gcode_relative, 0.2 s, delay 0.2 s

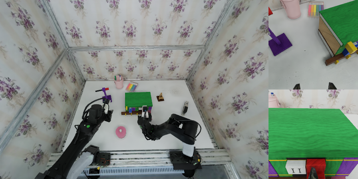R 322 -41 90, 98 0 -22, 1 -100 1, 0. L 278 214 177, 76 -29 -59, -35 -94 0, 39. Camera -118 48 884, 64 -2 -77, -2 -100 0

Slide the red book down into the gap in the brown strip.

T1 G91 G1 X0.0 Y-1.0 Z-6.2
T2 G91 G1 X0.0 Y0.0 Z0.0 A0.0 B0.0 C0.0 S39.7
